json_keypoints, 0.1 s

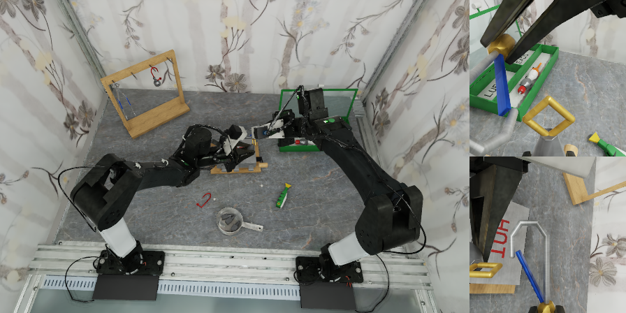R 367 -91 240, 41 68 -61, 74 15 66, 11. L 325 -49 179, 36 -91 -21, -93 -37 3, 22. Camera -149 -6 903, 53 0 -85, 3 -100 1
{"right": {"points": [318.1, -172.4, 312.8, 355.5, -93.1, 229.5, 378.6, -88.4, 250.1]}, "left": {"points": [282.1, 60.0, 205.0, 305.0, -57.0, 179.9, 344.4, -41.3, 178.7]}}

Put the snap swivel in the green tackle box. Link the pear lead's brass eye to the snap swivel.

{"right": {"points": [309.5, -175.3, 327.3, 357.1, -92.3, 254.1, 370.7, -89.8, 268.5]}, "left": {"points": [284.1, 56.0, 213.2, 317.1, -58.1, 193.0, 335.8, -50.9, 193.0]}}
